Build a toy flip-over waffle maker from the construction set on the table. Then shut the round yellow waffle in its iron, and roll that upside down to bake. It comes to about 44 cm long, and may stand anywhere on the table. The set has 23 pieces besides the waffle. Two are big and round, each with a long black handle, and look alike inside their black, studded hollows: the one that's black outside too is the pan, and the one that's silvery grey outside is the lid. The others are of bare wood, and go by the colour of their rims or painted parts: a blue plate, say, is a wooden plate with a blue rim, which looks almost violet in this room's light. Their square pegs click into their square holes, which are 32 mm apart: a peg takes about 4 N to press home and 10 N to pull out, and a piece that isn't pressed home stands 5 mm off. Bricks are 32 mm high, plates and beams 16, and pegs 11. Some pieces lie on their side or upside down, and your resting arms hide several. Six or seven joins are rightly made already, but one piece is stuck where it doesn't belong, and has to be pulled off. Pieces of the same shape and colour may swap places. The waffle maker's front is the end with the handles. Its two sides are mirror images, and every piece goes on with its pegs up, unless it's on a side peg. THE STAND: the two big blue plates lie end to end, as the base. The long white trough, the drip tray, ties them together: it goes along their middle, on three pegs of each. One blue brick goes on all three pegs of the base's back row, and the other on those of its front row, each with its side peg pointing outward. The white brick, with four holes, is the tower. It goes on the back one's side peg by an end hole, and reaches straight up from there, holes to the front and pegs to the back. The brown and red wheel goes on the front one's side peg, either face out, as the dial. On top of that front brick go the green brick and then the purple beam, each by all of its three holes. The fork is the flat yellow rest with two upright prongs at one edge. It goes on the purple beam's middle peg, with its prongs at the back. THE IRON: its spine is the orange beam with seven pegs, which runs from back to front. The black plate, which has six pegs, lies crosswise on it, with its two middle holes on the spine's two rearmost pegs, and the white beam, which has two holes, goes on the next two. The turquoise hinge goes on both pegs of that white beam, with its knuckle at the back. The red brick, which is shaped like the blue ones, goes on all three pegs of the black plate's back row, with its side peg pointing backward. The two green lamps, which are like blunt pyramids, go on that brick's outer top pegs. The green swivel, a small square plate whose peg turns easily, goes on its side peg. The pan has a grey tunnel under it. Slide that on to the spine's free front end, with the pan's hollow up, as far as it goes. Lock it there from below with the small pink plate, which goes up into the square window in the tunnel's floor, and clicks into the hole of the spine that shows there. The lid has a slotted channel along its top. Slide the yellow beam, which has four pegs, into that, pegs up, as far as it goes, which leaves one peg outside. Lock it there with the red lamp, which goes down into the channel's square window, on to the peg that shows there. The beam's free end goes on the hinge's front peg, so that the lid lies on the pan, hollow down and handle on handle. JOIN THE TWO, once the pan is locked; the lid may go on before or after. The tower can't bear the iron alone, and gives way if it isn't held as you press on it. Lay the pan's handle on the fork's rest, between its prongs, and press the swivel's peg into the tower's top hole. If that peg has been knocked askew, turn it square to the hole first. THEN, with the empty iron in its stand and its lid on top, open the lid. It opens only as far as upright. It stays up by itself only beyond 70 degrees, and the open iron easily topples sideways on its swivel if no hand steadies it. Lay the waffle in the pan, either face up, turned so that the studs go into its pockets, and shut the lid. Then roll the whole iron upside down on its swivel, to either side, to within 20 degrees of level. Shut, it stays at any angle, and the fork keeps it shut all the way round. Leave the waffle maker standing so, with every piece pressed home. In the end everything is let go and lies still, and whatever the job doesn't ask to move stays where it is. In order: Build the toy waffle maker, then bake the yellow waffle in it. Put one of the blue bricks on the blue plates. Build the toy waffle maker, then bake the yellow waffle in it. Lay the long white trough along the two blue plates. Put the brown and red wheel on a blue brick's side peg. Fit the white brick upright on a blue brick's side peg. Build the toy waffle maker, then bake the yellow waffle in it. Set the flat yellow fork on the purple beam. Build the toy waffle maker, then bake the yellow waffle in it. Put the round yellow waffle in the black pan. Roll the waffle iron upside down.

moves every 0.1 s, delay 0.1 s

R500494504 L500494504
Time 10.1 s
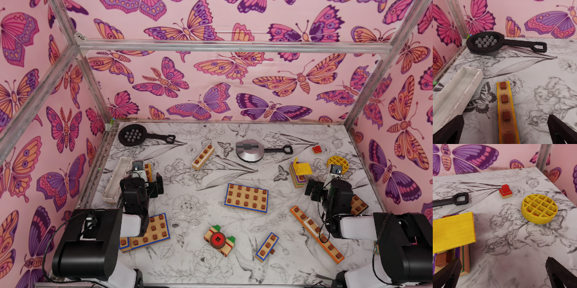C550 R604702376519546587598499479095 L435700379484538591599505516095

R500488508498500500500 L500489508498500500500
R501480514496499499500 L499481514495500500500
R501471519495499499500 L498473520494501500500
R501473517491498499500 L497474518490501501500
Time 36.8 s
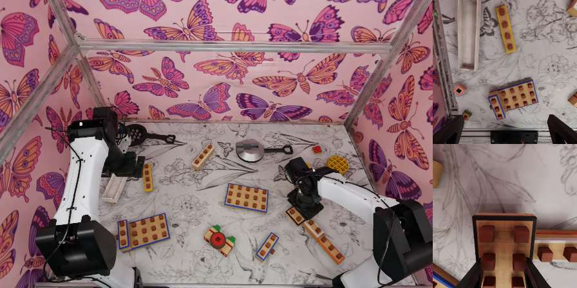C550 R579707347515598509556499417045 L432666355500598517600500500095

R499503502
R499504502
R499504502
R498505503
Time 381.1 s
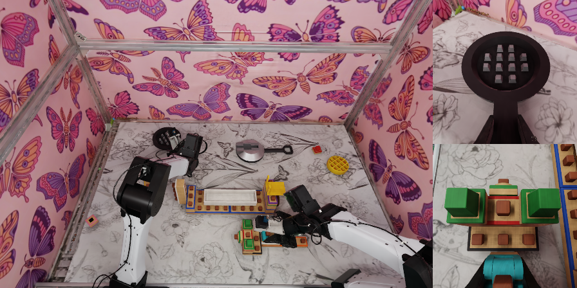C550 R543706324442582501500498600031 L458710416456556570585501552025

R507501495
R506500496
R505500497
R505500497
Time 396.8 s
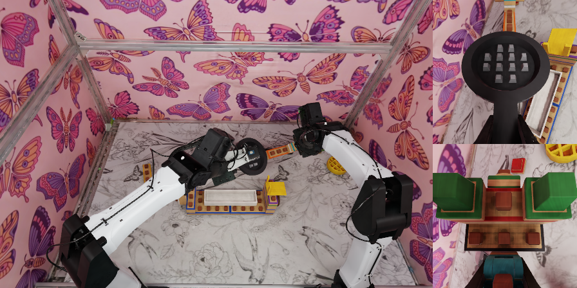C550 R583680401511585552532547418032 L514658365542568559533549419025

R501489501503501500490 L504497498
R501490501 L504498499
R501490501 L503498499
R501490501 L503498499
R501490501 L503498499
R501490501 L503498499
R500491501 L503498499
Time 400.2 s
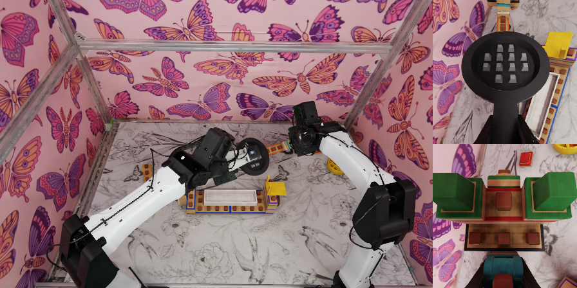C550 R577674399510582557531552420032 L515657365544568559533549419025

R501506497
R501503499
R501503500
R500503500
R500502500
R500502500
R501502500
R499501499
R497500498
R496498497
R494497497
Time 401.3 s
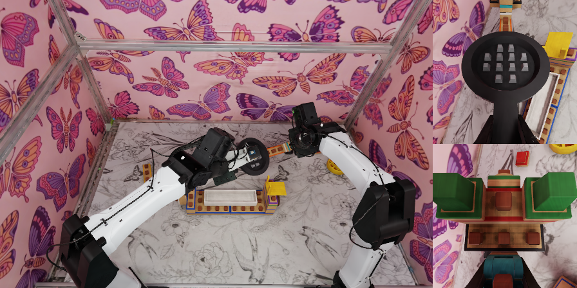C550 R577676398511583555531550419032 L515657365544568559533549419025

R491495495
R488494495
R487492494
R486491494
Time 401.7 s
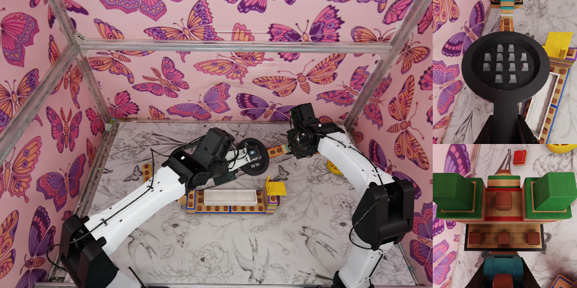C550 R576676397512583554532548418032 L515657365544568558533548419025

R486492495
R486492496501498502490
R486493497501497503490
R486494498500497503490
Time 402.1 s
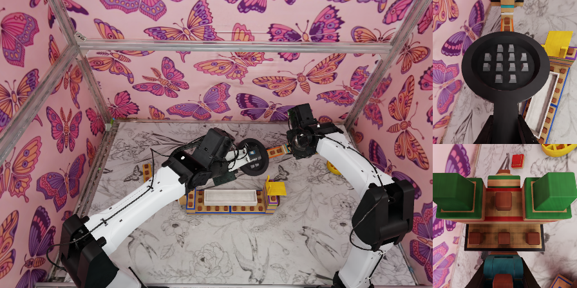C550 R576675396515583554531548418032 L515657365544568558533548419025

R486494498500497504490
R486494498500497504490
R486494498500496504490
R486494499500496504490
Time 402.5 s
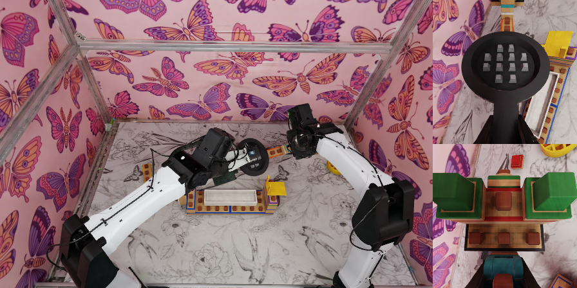C550 R576675396516583554531548418032 L515657365544568558533548419025

R486494499500496504490
R485494499500496504490
R486494499500496504490
R486494499500496504490
R485494499500496504490
R485494499500496504490
R486494499501496504490
R486494499500496504490
R486494499500496504490
R485494499500496504490
R485494499500496504490
R486494499500496504490
R486494499501496504490
R485494499501496504490
R485494499500496504490
R485494499500496504490
R485494499500496504490
R490497502500496504490
R496499505500496504490
R501501508500496504490
R505503511500496503490
R508505513500496502490
R511507515500497501490 L497501498
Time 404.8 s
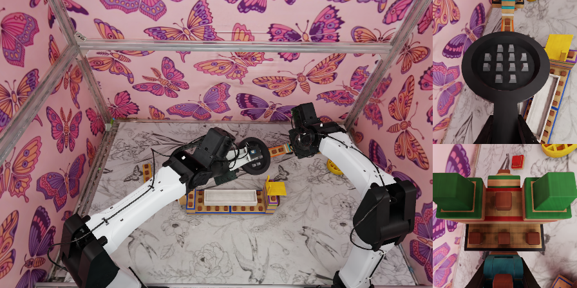C550 R578675397513583554530549418032 L516657365545567559533549419025

R507507513500497501490 L495503497
R503507512 L494505496498500503490
R499507510 L494505496498500503490
R498507510 L494505496498500503490
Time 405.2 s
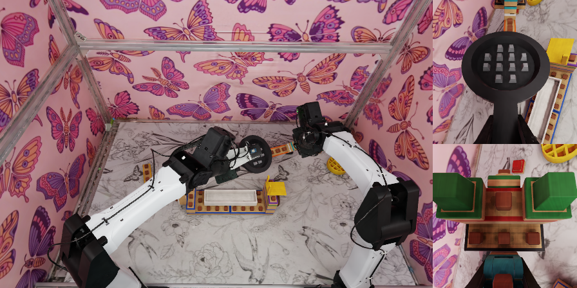C550 R581675398512583554531549418032 L517656366546565560534549420025

R498507510 L494505496498500503490
R498507510 L494505496498500503490
R499507510 L494505496498500503490
R499507510 L494505497498500503490
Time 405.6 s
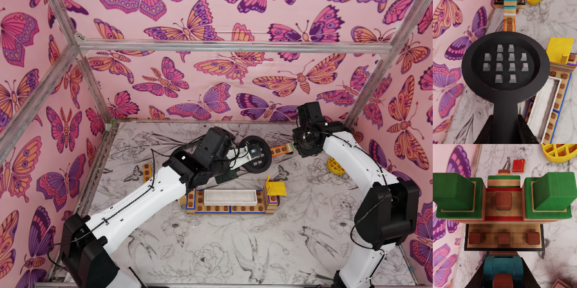C550 R580675398512583554531549419032 L516656366546566559533549420025

R499507508 L495503497
R499505507 L497502498
R499504506 L498500499
R499504506 L498500500
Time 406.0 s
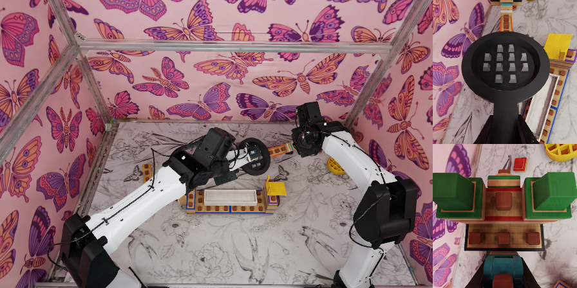C550 R580676399511583554532549419032 L516657365545568558533548419025

R499504506 L498499500
R500504506 L498499500
R500504506 L498499500
R500504506 L498499500
R499504506 L498499500
R499504506
R499504505
R499503504
R500502504
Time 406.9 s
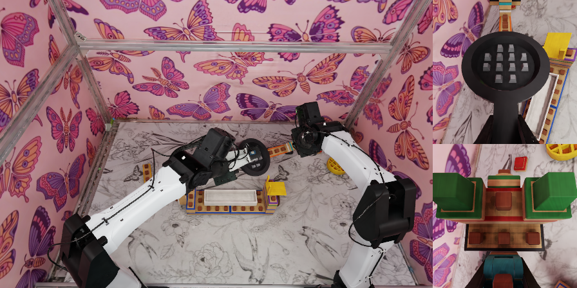C550 R580676399511583554532549419032 L515657365545568558532548418025

R500502504
R500503504
R500502504
R500502504
R498502501
R494500496500501500490
R493499493
R495499494
R497500494
R501499495
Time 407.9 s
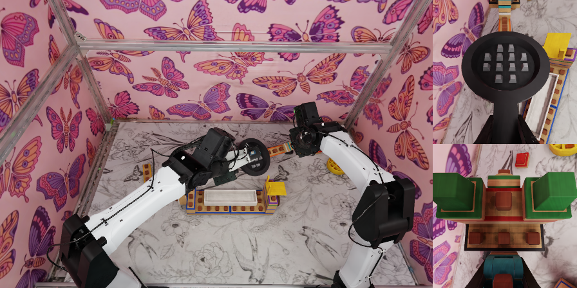C550 R578676399510583555532549419032 L515657365545568558532548419025

R503499495
R503500495
R503499495
R503499495
R503500495
R502500495
R502500495
R503500495
R503500495
R503500495
R503499495
R503499495
R502500495
R503500495
R503500495
R503500495
R503500495
R502500495
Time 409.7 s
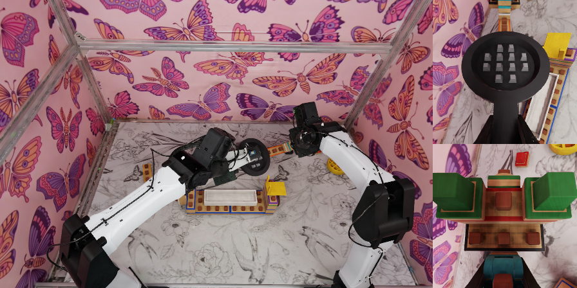C550 R578676399510583555531549419032 L515657365545568558532548419025

R502499496
R501497497
R501496497
R501496498
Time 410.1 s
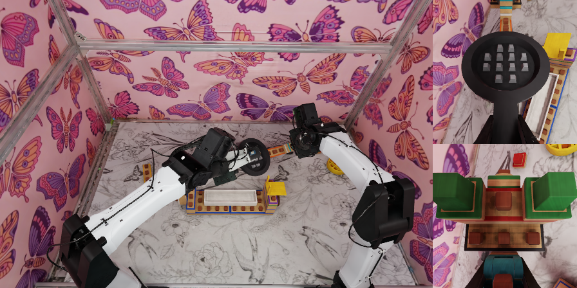C550 R578677398511583554531549418032 L515657365545568558532548419025

R500497497
R501497498
R500497498
R500496498
R500495498501501499490
R500494498
R499494499
R500494499
R500494499
R501494499
R500494499
R500494499
R500494499
R500494499
R500494499
R500494500
